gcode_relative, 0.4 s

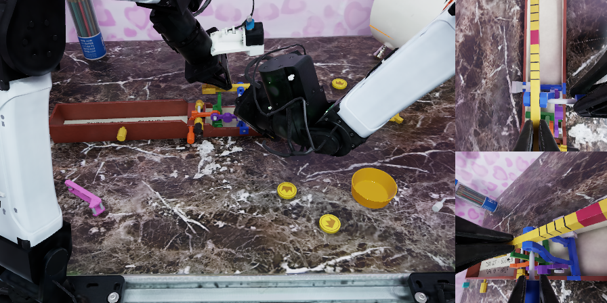R 335 24 95, 79 45 -41, 2 -69 -72, 12. L 380 57 112, 17 -48 -86, -98 -4 -17, 8. Camera -219 45 540, 70 1 -72, 0 -100 -2

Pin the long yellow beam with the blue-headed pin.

T1 G91 G1 X-8.1 Y1.4 Z1.6 A-0.6 B-0.1 C-0.9 S5.7
T2 G91 G1 X-0.3 Y0.3 Z-0.3 A0.0 B0.0 C0.0 S1.9
